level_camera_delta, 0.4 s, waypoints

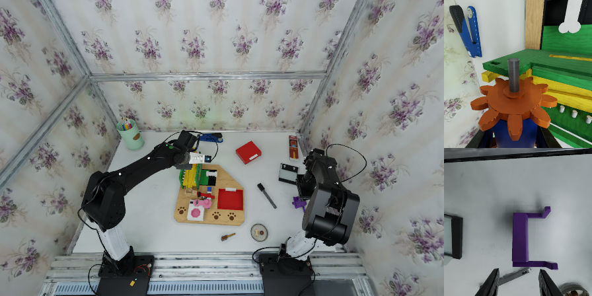R 355 787 387, 5 100 -1, -5 0 -100, 41. L -160 728 544, 3 82 57, -4 57 -82, 43. Camera 887, 0 77 64, 100 0 0

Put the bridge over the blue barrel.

R500500500500500500499 L499515501500500500457
